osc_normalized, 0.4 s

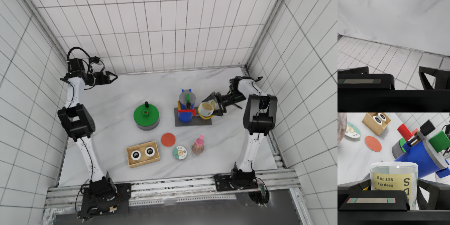R 356 -204 134, -7 91 -41, 68 34 65, 73. L 586 309 159, 53 -64 -56, 40 77 -49, 95. Camera -121 13 933, 50 -2 -86, -7 -100 -2

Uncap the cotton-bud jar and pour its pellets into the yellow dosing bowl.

[-0.002, 0.001, 0.002, 0.003, 0.005, 0.000, -0.45, 0.109, 0.072, -0.007, -0.040, 0.009, 0.083, -1.00]
